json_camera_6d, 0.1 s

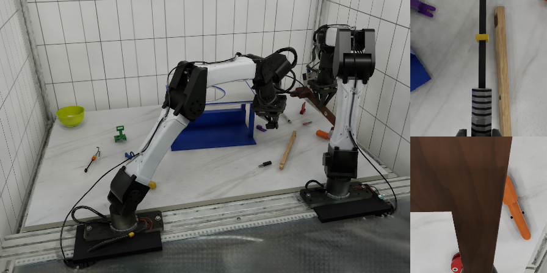R 408 -110 1298, 0 87 49, 94 -17 31, 12. L 226 -57 1226, 31 57 76, 90 8 -43, 16. Camera 685, 0 -87 -49
{"right": {"position": [0.408, -0.110, 1.298], "rotation": [-0.352, -0.456, 0.818, 0.936, -0.171, 0.308], "gripper": 0.012}, "left": {"position": [0.226, -0.057, 1.226], "rotation": [0.311, -0.815, 0.488, 0.898, 0.082, -0.433], "gripper": 0.016}}

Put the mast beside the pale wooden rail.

{"right": {"position": [0.408, -0.110, 1.298], "rotation": [-0.352, -0.456, 0.817, 0.936, -0.172, 0.308], "gripper": 0.000}, "left": {"position": [0.228, -0.016, 1.271], "rotation": [0.419, -0.789, 0.450, 0.868, 0.201, -0.455], "gripper": 0.000}}
